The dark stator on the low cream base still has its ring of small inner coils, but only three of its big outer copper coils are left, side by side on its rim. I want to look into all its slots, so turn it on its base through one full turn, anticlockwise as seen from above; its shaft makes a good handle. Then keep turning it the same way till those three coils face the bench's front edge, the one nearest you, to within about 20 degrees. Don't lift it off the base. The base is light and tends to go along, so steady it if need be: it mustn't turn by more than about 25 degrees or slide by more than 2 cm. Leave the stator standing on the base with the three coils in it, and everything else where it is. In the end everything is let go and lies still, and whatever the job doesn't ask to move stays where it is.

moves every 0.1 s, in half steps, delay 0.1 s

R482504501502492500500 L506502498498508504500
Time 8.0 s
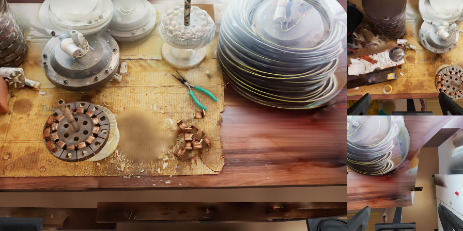C560 R615613343502589547600498498092 L391614347501587549600499499092

R464510500504484500500 L512506497498516506500
R430516499510468503491 L524512494493532514500
R404516498516456503491 L537516490491548517500
R372522496520442507488 L547518489490562523493
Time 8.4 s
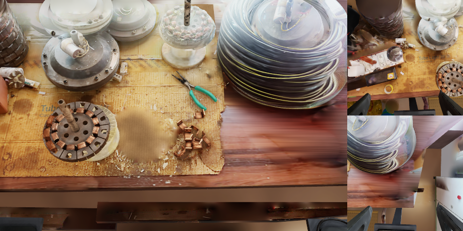C560 R606617344496588548599498511084 L394615346504589546599502487092

R354528494519434511492 L551522489490572527493
R346534492517432513488 L555524490490580529493
R344536490515432515491 L553524487490582531500
R344538488513434517488 L553526489490584529495
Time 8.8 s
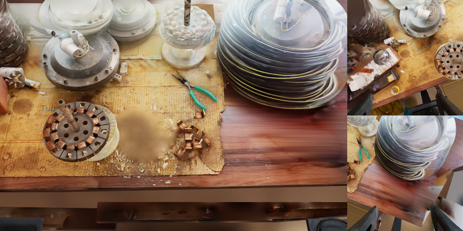C560 R586623344477582552590498543070 L402618344508591540589511456083

R345540486513436517492 L553526489490586529500
R345540484511440517488 L551528489492586528495
R347544482509444517491 L553528489492588528500
R349550482507448518488 L553526487492588526495
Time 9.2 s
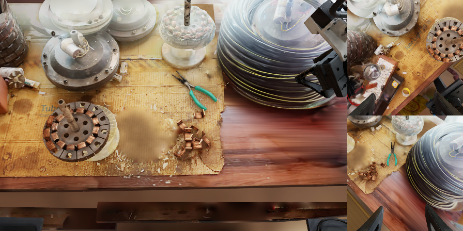C560 R560630345453574548570499571054 L411622342511594531560519422077

R353556482503452516492 L553526487492588526500
R353556480503456516488 L551528487492588524495
R353556480503458518492 L553528487494590524500
R355558478501462518488 L553528487493590522494
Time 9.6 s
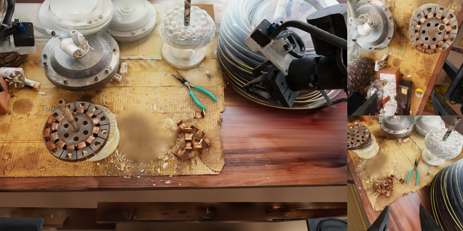C560 R535639345435566538550498587038 L420626340512597522518520404071

R357560479499464516492 L553528485493590522500
R357560481499466516488 L551526487493590520495
R357560483499470518492 L553524487495590518500
R357552487499472520488 L553524489495588516495
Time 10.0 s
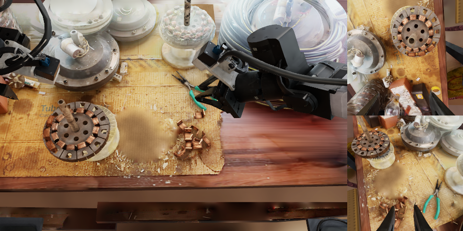C560 R511650344423558527532498595022 L429631338509599513472515405065

R352540490501474522491 L553522489495588516500
R358528495501478522492 L549520489493584514495
R366524495501480522500 L547516493495578512500
R388518499499484518500 L540508497497568508500
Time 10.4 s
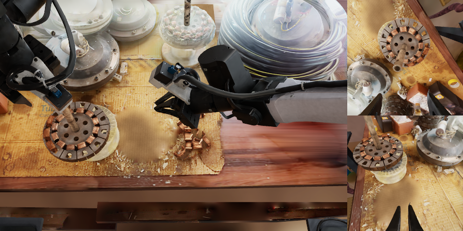C560 R486663343415550517518498598006 L437637335504600503430505428058

R404512500499486516500 L536502500500558504500
R428502501499490514494 L528496502502544502500
R442494500499492514494 L524494504502534500500
R462488498499494512500 L516492505502522500500
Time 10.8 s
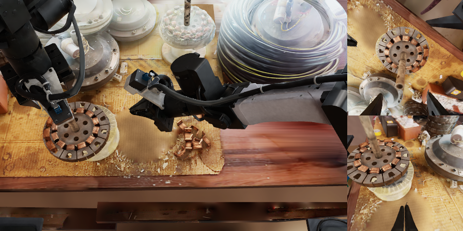C560 R476668344412546513514498599000 L441639334501600500416501445058

R472482496497496510500 L512490505502512498500
R478480495497496508500 L510488505502508498500
R478480495497496508500 L510488505504506498500
R480482495499496508500 L510488505504506498500
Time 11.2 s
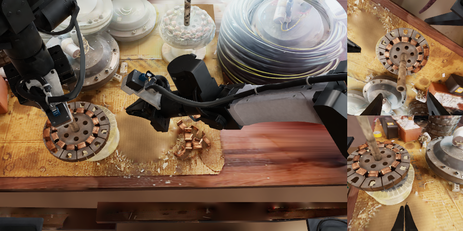C560 R474668344412545513514498599000 L442639334501600500413500450058

R480482495500496506500 L510488505
R484486495498496504500 L508490505
R490494497 L504494502
L502498502
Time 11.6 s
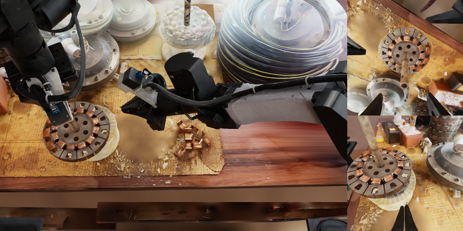C560 R471665344410542511512498599000 L443638335502600502412502452058

R502506498
R502504500
hold
hold
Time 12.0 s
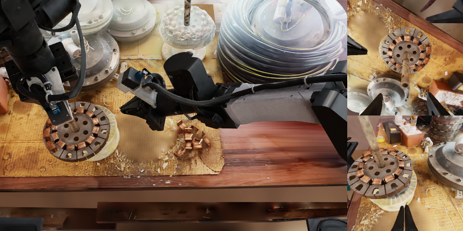C560 R471666344410543511512500599000 L443638335501600501412502452058

hold
hold
R490504499 L500510496500500500492
R482508497 L503522492500500500492
R470520494 L501540488498500500488
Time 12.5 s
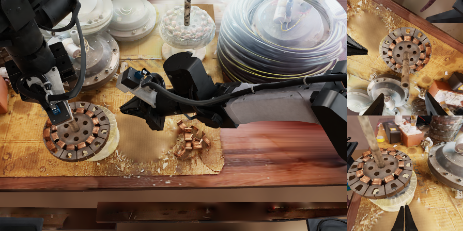C560 R471666344410543510511500599000 L443638335501600502412502453052

R464530492 L497552484498500500491
R474522498 L493536484498500500495
R482518505504506502500 L493526484500500498494
R483510511504506502500 L495524486502498498495
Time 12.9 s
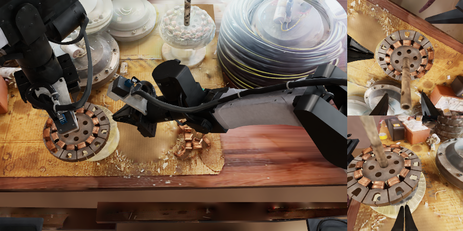C560 R466671341410543508509501600000 L444645334501600500411501454039

R485514511504506502500 L493518486500498498492
R489520507 L493510488500498498494
R496522506 L493504489500498498491
R500520506 L493502489500498498494
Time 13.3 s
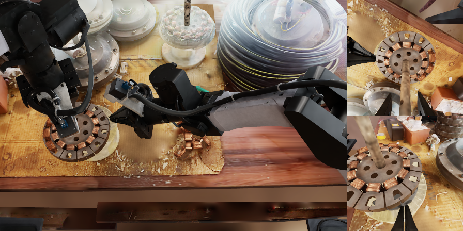C560 R464673342410543509510500600000 L444647334501600500411501454031

R504518506 L493502489
R506522504 L493502489
R508522505 L496502494500498498474
R510522503 L498502496500498498474
